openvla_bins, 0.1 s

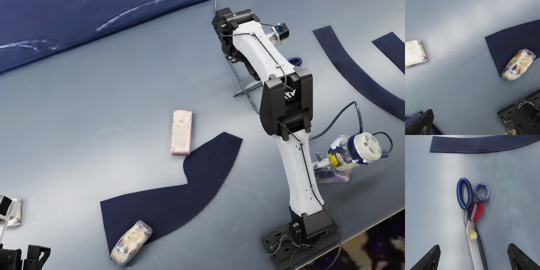R 200 -223 860, 67 6 74, 33 86 -38, 81. L -347 223 533, 3 10 99, 100 7 -4, 94. Camera 801, 0 -39 -92

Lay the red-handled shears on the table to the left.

128 128 128 128 128 128 217 128 128 128 128 128 128 254
